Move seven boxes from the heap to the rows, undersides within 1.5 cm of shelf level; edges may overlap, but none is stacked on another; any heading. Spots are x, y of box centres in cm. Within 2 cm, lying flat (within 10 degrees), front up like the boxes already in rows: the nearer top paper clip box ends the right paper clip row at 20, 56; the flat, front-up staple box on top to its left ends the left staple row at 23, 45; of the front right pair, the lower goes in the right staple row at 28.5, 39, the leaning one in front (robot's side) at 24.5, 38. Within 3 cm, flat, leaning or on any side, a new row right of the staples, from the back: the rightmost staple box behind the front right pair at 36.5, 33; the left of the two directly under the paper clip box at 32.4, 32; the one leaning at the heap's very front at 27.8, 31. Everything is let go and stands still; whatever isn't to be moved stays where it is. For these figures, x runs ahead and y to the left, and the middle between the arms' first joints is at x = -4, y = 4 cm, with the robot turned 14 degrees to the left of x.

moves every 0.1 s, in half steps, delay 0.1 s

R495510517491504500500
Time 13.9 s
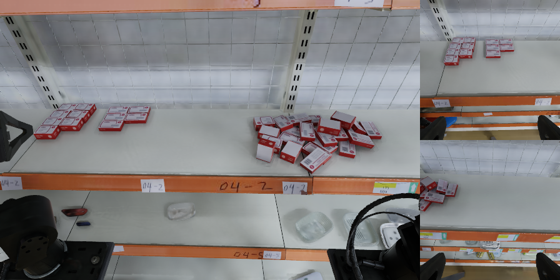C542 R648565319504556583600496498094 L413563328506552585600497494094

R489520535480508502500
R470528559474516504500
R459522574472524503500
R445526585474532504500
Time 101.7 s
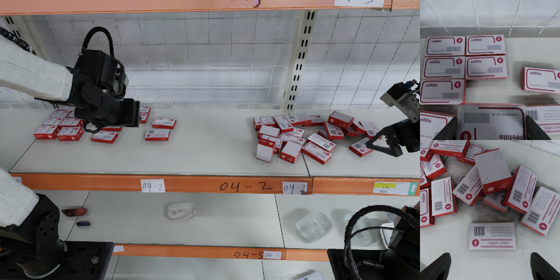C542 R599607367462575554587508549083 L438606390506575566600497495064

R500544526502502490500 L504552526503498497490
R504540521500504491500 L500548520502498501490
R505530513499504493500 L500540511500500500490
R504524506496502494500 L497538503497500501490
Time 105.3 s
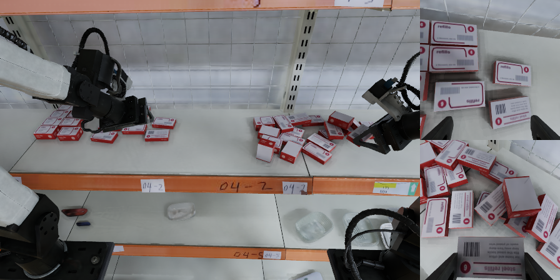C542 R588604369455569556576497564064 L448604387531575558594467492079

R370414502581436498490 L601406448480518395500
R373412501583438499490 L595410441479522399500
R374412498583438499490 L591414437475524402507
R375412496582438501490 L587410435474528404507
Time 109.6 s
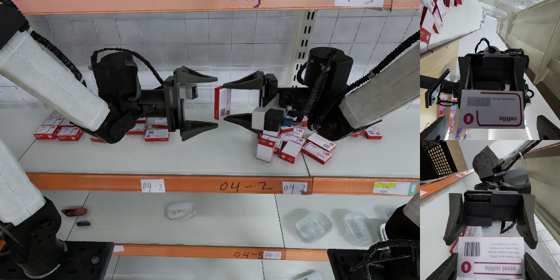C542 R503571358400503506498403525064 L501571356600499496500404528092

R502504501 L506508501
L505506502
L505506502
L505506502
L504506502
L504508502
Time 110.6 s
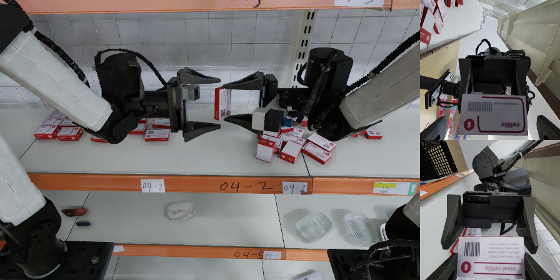C542 R503572358400503506498403526064 L502572357600500497501404529092

L500502500499500502460
L500500500500500500460
L500498500500500500477
L498500499498502499487
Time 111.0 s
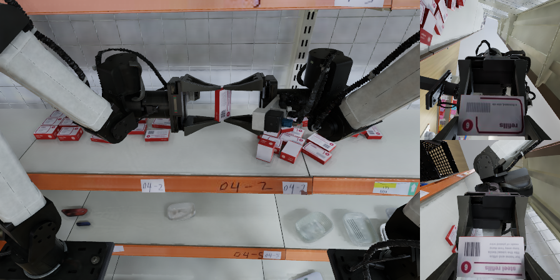C542 R503572358400504506498404527064 L502572357600500497501404529064

L498500499498500499487
L498500499498502499487
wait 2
R499498502502500501520
R499496502502500501520
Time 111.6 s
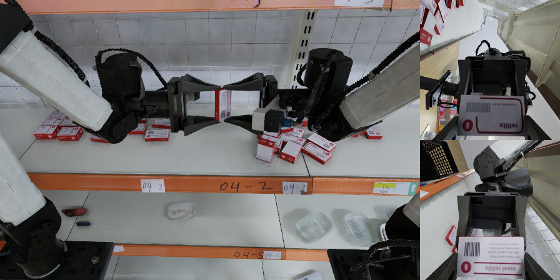C542 R503572358400504506498404527066 L502572357600500497501404529064

R499496502502500501514
R499498502 L499494497
R533498495497496501500 L470500500505500502490
R566498489496492500500 L437504503507500503490
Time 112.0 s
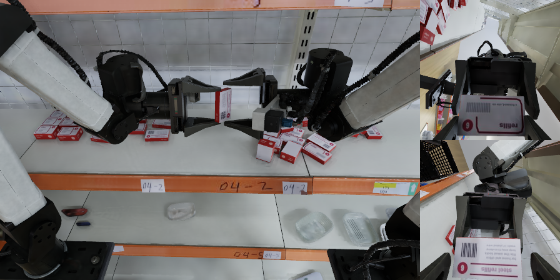C542 R503572358400504506498404527083 L502573357600500497501405531064

R599504489485500500500 L418530517517484516490
R612512488470506500500 L414554521526470526490
R613536501445528500500 L414584513536464548490
R612554518425550502500 L407610512541460566490
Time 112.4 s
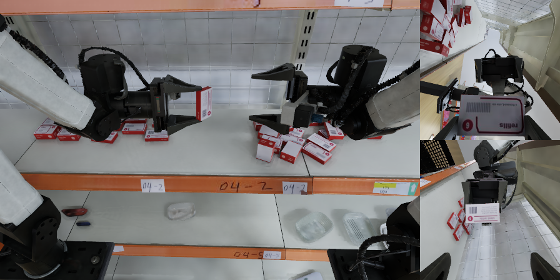C542 R519570360401503515501404528083 L491576361600506507504403523064

R608564519415560509500 L396614513543460582490
R607568520414566513500 L389614510540462594490
R609570519415568515500 L384606506537468601490
R611570520418568519500 L378596504534472607490
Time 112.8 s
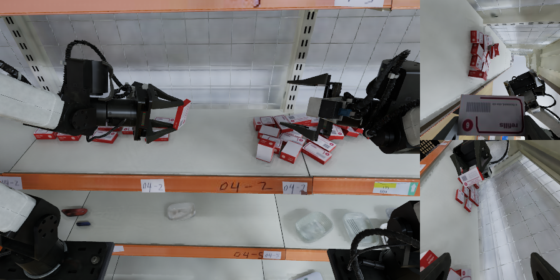C542 R538576364410509543517417553083 L477586365588533533534406505064

R610574513420570524495 L376578509533478610490
R608582508420570528495 L375558515533480610490
R607582505422572529493 L374536524535482609490
R608576508425572531500 L371526525533482608490
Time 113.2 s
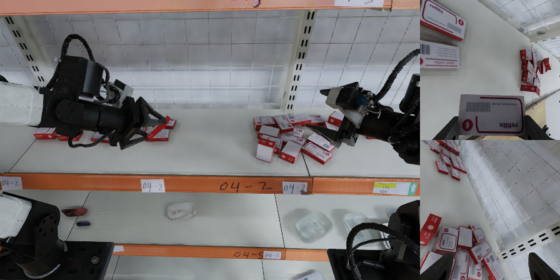C542 R556583367430519569546438563077 L462596368559563551573432498064

R608576503428574530494 L372522523529484609490
R607578499429574532500 L377516523527484608490
R609576495432576531494 L395504526528488595490
R611570496434576530500 L409494534529488584490
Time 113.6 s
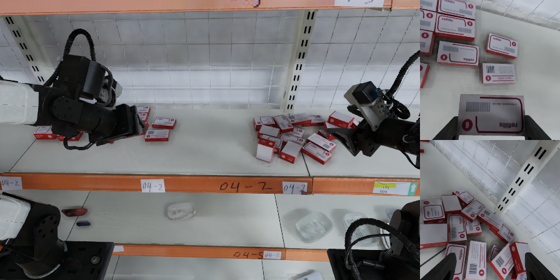C542 R573593368456536582574463556070 L446600371522574563596473498065

R613558497438578527494 L436506536523492558490
R615554498440578526500 L462522538518496538490
R612554494442578527500 L488538527508502517490
R611554492444578528500 L504544521504506502490
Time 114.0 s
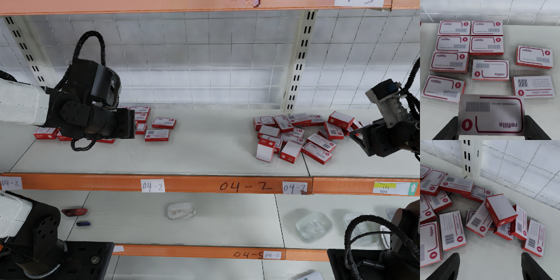C542 R590600369483556581594484531064 L439603376502572569600499499065

R602544496454572526500 L503528508501506498490
R596536505464566523500 L502514496500506500490
R572526525481546514500 L497502492
R552520545497530507500 L497502492
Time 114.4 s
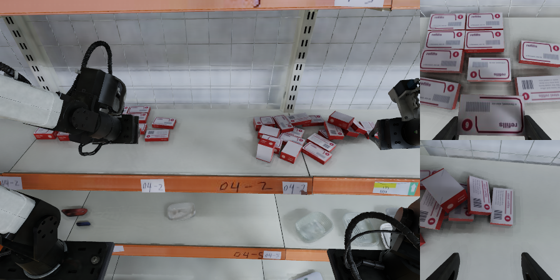C542 R605606370502571570600496501064 L439607378502573568600499498064

R520526539501512507500 L495502491
R503526534504500506500 L493500491499502502490
R498510530507496503500 L495500491
R497500527508496501500 L493500491
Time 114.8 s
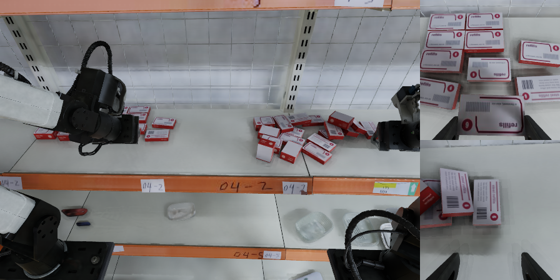C542 R609612372505575566600500493064 L439607378502573568600499498064

R496494524508496501500 L493500491
R495494522507496503500 L493500491
R494496519505496502500 L495502491
R494498519505496504500 L498504490
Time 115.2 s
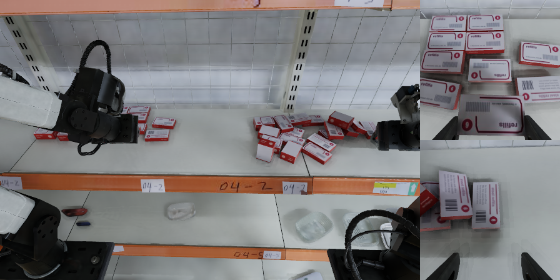C542 R609612372505574567600499493064 L439607378502572569600499498064

R495496517505496504500 L497508492
R495492515505498502500 L499506493
R499490513 L499504497
R499494508
